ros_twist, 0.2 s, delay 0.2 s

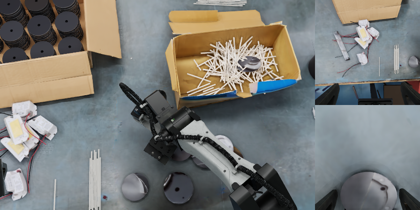R 393 -22 17, 14 9 -99, 81 -59 6, 92. L 268 355 311, 44 -1 -90, 1 -100 2, 94. Camera 119 14 1071, 33 -1 -94, -4 -100 0

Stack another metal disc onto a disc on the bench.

right_twist: {linear: {x: -0.001, y: 0.000, z: -0.003}, angular: {x: 0.00, y: 0.00, z: 0.00}}
right_gripper: {position: 0.092}
left_twist: {linear: {x: 0.000, y: 0.000, z: 0.000}, angular: {x: 0.00, y: 0.00, z: 0.00}}
left_gripper: {position: 0.094}
